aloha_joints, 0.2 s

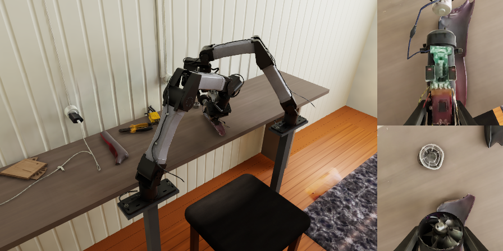R joints 43 124 111 -75 11 66, 332 -127 99, 14 -11 -98, -39 -92 5, 53. L joints -78 124 103 -51 -25 -51, 178 -63 91, 48 -18 -86, -38 -92 -2, 37. Camera -690 751 803, 67 -51 -54, -61 -80 0
[-1.355, 2.161, 1.804, -0.887, -0.434, -0.895, 0.40, 0.752, 2.166, 1.943, -1.307, 0.188, 1.144, 0.57]

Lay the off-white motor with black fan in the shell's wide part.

[-1.363, 2.179, 1.830, -0.905, -0.446, -0.901, 0.00, 0.757, 2.164, 1.931, -1.308, 0.192, 1.149, 0.14]
